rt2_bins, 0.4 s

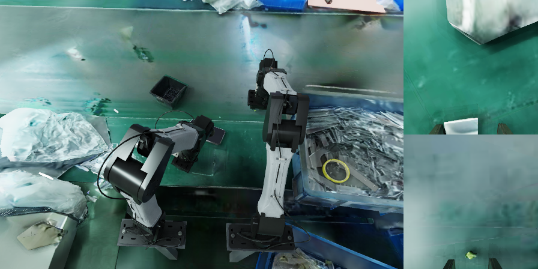R 510 -198 26, 24 0 -97, -6 -100 -1, 29. L 250 94 15, 13 23 -97, 92 -39 3, 45. Camera -132 13 835, 52 2 -85, 4 -100 0

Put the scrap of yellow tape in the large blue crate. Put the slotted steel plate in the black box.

0 128 129 123 128 130 128 174 129 128 129 127 127 128 132
